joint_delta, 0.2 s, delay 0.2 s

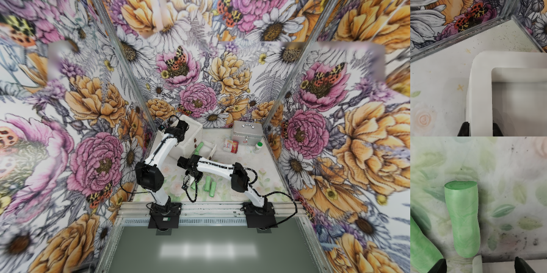R joints 67 132 121 -75 1 -81, 180 124 94, 4 5 -100, 53 85 7, 62. L joints -17 98 97 -69 -44 -71, 387 306 261, 44 59 -68, 85 -51 11, 17. Camera -128 55 901, 65 -1 -76, -1 -100 1

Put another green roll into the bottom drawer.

R502502494467489479501 L500500500500500500486
